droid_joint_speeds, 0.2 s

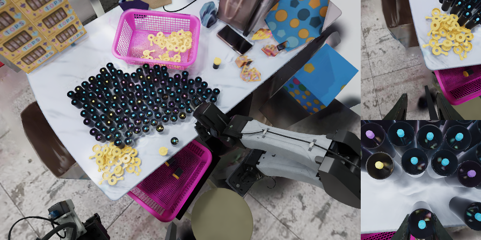R joints 7 67 24 -20 10 16, 247 -226 31, 46 -11 -88, -19 -98 3, 27. L joints 8 64 55 -54 11 20, 265 235 171, 47 -13 -88, -25 -97 1, 40. Camera 156 -1 762, 21 -23 -95, -73 -69 1

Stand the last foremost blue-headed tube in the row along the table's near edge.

[-0.03, -0.01, 0.01, -0.01, -0.01, 0.00, 0.77, 0.00, 0.00, 0.00, 0.00, 0.00, 0.00, 0.57]
